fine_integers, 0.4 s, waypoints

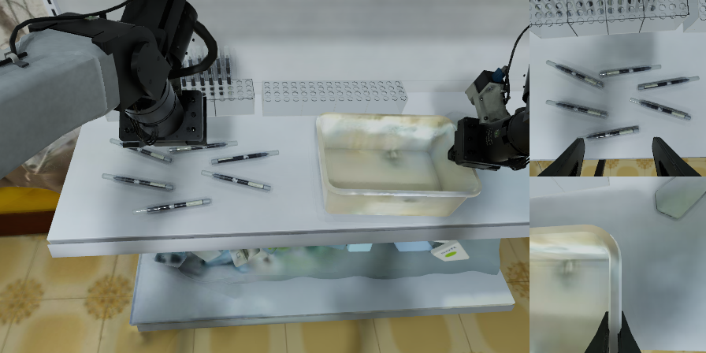R 436 -357 85, 47 10 -87, -8 -99 -15, 7. L 439 101 150, 47 0 -88, 0 -100 -1, 62. Camera 55 -2 561, 59 -5 -81, -6 -100 2
43566,-35743,8511,-29179,1702,-7292,677,43898,10084,14980,-30439,68,-7557,6226

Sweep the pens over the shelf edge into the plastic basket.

43238,-36047,10354,-29037,1624,-7809,0,43907,10086,14957,-30423,96,-7614,6162
